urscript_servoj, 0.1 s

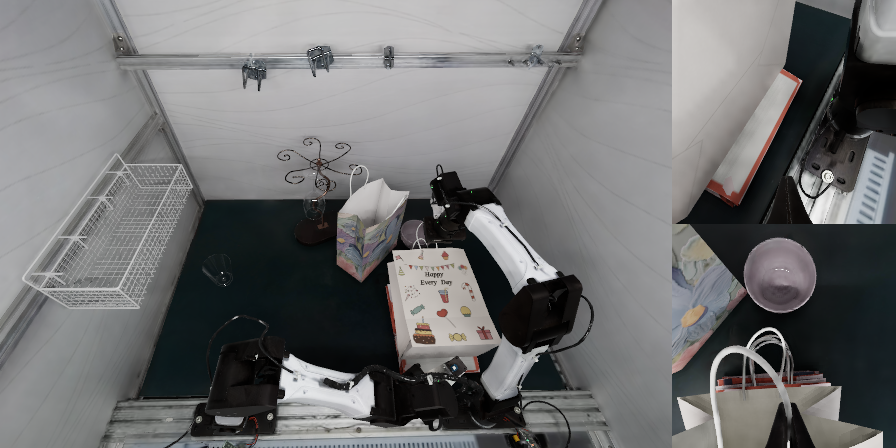R joints 12 104 102 -70 7 12, 403 -238 211, 35 -6 -94, -2 -100 5, 3. L joints -93 106 68 -9 -23 -21, 44 -179 116, 35 -66 -67, -88 -47 -1, 0. Camera -124 65 890, 65 -2 -76, -2 -100 1
servoj([0.2160, 1.8100, 1.7813, -1.2153, 0.1262, 0.2086]) # right
rq_move(247) # right
servoj([-1.6242, 1.8417, 1.1946, -0.1558, -0.3989, -0.3647]) # left
rq_move(255) # left

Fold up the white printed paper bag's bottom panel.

servoj([0.2129, 1.8182, 1.7601, -1.2485, 0.1367, 0.2017]) # right
rq_move(255) # right
servoj([-1.6245, 1.8413, 1.1909, -0.1535, -0.4028, -0.3684]) # left
rq_move(254) # left
